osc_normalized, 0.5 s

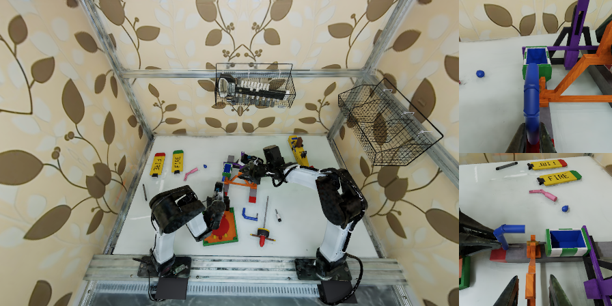R 367 2 124, 17 85 -50, 98 -19 0, 28. L 314 93 65, 95 -15 -27, -16 -99 -2, 11. Camera -124 31 871, 64 3 -77, 2 -100 -2

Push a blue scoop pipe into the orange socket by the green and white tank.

[-0.001, 0.002, -0.002, 0.000, 0.000, 0.000, 0.40, 0.001, 0.005, -0.001, 0.000, 0.000, 0.000, 1.00]
